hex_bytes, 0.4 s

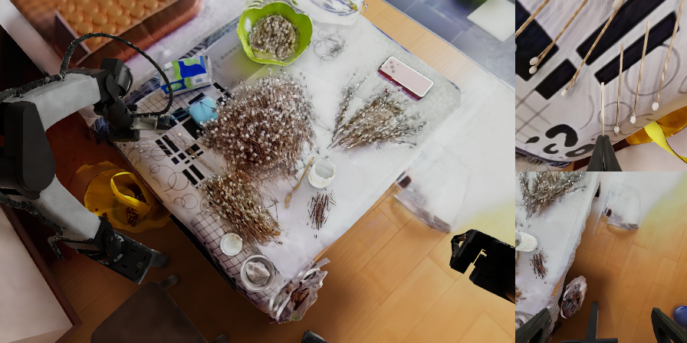R 357 475 34, 22 88 42, 89 -1 -46, 93. L -345 755 378, -1 100 -1, 7 -1 -100, 1. Camera 786, 0 94 34, 100 0 0

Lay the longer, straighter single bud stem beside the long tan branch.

8008008008008008000008067FF8038077F07F18C5
